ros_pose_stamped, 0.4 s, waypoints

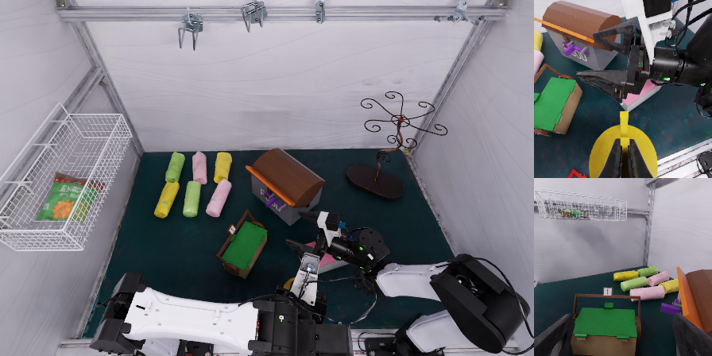R 261 -23 210, 43 90 10, 90 -43 2, 92. L 101 -24 241, 79 -27 -55, -33 -94 -2, 7. Camera -133 63 875, 65 -1 -76, -2 -100 0
right_pose: {position: {x: 0.2612, y: -0.0233, z: 0.2105}, orientation: {x: -0.563, y: -0.362, z: -0.631, w: 0.392}}
right_gripper: {position: 0.0922}
left_pose: {position: {x: 0.1009, y: -0.0242, z: 0.2407}, orientation: {x: 0.866, y: -0.152, z: 0.471, w: 0.073}}
left_gripper: {position: 0.0069}

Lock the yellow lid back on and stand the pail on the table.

right_pose: {position: {x: 0.2593, y: -0.0233, z: 0.2104}, orientation: {x: -0.564, y: -0.360, z: -0.630, w: 0.396}}
left_pose: {position: {x: 0.1466, y: 0.0934, z: 0.3714}, orientation: {x: 0.863, y: -0.303, z: 0.383, w: 0.132}}
left_gripper: {position: 0.0000}
